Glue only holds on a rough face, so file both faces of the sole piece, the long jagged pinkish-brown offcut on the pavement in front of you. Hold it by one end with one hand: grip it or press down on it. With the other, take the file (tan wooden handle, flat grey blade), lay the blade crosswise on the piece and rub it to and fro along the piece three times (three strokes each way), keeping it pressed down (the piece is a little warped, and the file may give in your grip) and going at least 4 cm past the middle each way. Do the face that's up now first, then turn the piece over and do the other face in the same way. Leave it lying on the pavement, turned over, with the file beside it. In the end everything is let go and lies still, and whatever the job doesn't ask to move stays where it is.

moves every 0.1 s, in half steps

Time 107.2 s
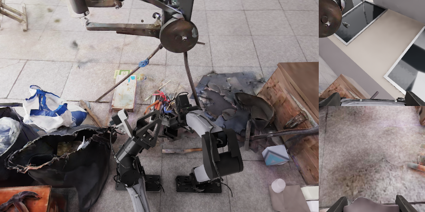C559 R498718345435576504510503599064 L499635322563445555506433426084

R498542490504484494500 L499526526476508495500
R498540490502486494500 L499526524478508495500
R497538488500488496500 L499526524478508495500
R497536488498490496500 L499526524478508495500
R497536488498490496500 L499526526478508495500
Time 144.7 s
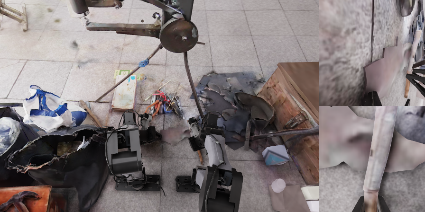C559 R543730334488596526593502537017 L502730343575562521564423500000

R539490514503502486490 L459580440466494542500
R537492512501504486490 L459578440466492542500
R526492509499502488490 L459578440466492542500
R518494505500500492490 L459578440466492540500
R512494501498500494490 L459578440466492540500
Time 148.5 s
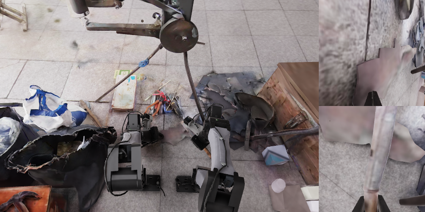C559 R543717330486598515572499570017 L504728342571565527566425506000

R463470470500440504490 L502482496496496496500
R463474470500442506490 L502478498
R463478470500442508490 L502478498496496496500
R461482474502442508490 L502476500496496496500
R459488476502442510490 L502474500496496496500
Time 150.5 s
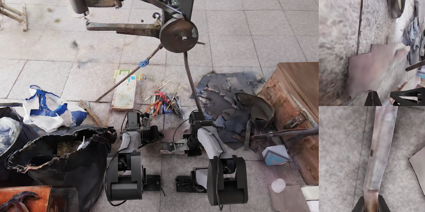C559 R530729321481598495485502599017 L504723341571565526566425507000

R484516493496496510490 L504482502
R484512493496498510490 L504482502
R484508493496498510490 L504486502
R484502493498498510490 L504492498
R484502493496498510490 L504498496
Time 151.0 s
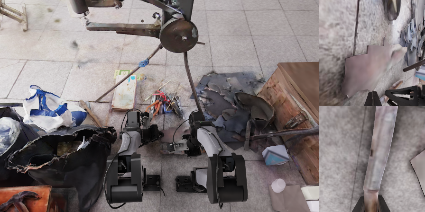C559 R530731322480598495484502599017 L504721341571565527566425508000

R484502491496498510490 L504498498
R484502491496498510490 L504498498
R483502489496498510490
R483502489496498510490
R483502489496498510490
R483500489496498510490
R484500491496498510490
R483500489496498508490
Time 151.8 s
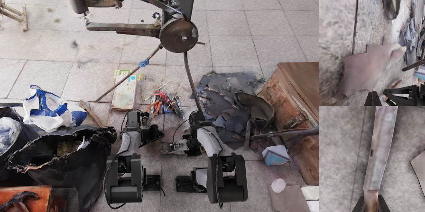C559 R530731322480598495484502599017 L505721341572564527565424508000

R484500491496498508490
R484500491496498508490
R485500489496498508490
R486500491496498510490
R486500491496498510490
R486500491496500508490
R483500489496498508490
R483500489496500508490
R486500491496500508490
R486500491496500508490
R486500491496500508490
R485500489496500508490
R486500491496500508490
R486500491496500508490
R486500491496500508490
R488500491496500508522
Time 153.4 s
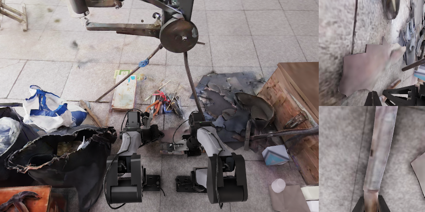C559 R530731322479598495484502599018 L505721341572564527565424508000

R488500491496500506522
R488500491496500506517
R490500492496500506500
R490500492496500506500
R490500492496500506500
R490480492496500506500
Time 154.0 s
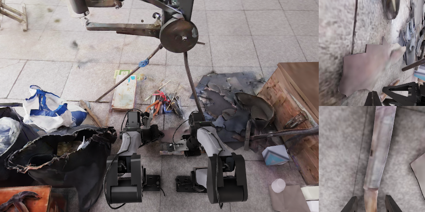C559 R529731321478598495484502599037 L505721341572564527565424508000

R490460492496500506500
R500416500500502504522 L478462499500500504540
R511376512506506504522 L456426500500498506540
R525356515510510502511 L438392503502496506540
R538356502510510500500 L434384495498500506521
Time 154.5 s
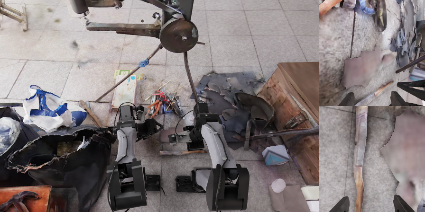C559 R532713328478597505488492599059 L497708345568565533567426507052

R540364496510502498500 L439394479492506502512
R540368498514496493500 L447400470488514499500
R524410491508492494500 L470442465486514497500
R511454479500492496500 L494476464486514495500
R505488472492494496500 L508500464488512493500
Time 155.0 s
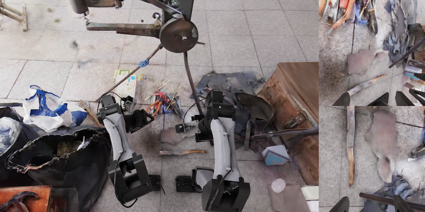C559 R537695331479597514489484598059 L488693345568567531568427507059

R505492478494496496500 L507502478490508494500
R505490484 L503500488494504496500
R505490488 L502500492496502496500
R506490490 L500500494
R506490490 L500500494
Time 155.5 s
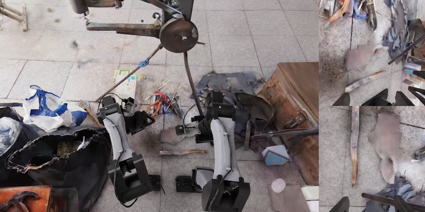C559 R537695330479597512488485598059 L489693343569567529568427507059

R506490490 L500500496
R506490490 L500500496
R506490490 L500500496
R506490490 L500500496
R506490492 L500500496
R504490496
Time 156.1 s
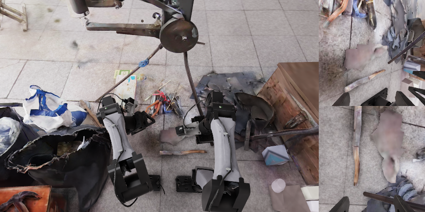C559 R537694329480597511487486598059 L489693343569566528567426507059

R502492498
R502494500
R502496500
R502496500
R500496500
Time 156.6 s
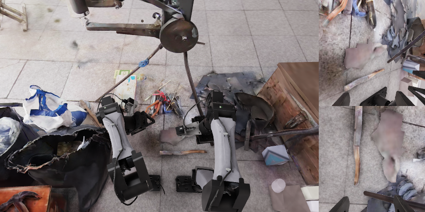C559 R538694329480597511487487598059 L489693342570566527567426507059

R500496500
R500496500
R500496500
R500496500
hold
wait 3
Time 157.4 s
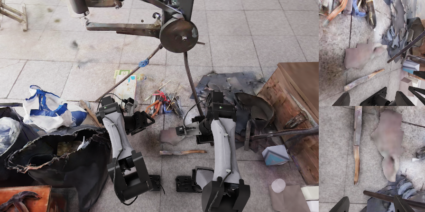C559 R538694329481597511487486598059 L489693342570566527567426507059

hold
hold
hold
hold
hold
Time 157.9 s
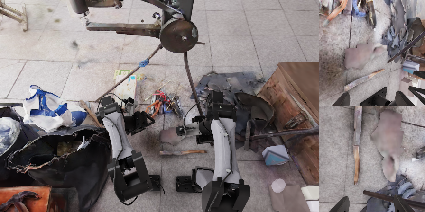C559 R538694329481597512487486598059 L489693342570566527567426507059

done
